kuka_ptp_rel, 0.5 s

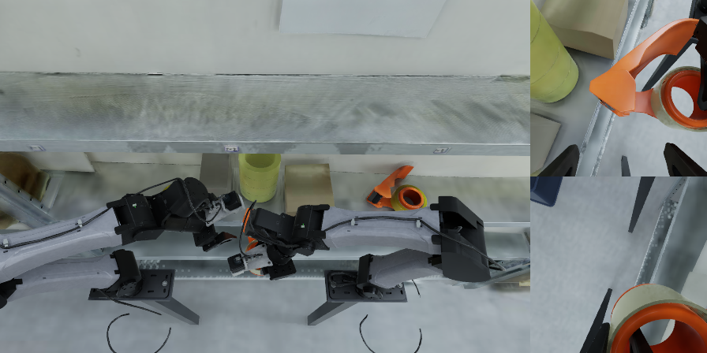R joints 76 75 48 -44 -12 -30, 25 -34 99, -14 35 -93, 95 33 -2, 18. L joints -61 54 37 -29 8 8, 121 56 148, 21 -64 -73, -95 -31 0, 75. Camera -165 -22 869, 51 -2 -86, 0 -100 2

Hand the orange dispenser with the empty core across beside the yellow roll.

R: PTP_REL {A1 1.50, A2 1.31, A3 -1.23, A4 2.81, A5 -0.06, A6 0.08}
R: GRIP(0.0)
L: PTP_REL {A1 0.12, A2 0.01, A3 0.02, A4 -0.06, A5 0.07, A6 0.11}
L: GRIP(75.6)
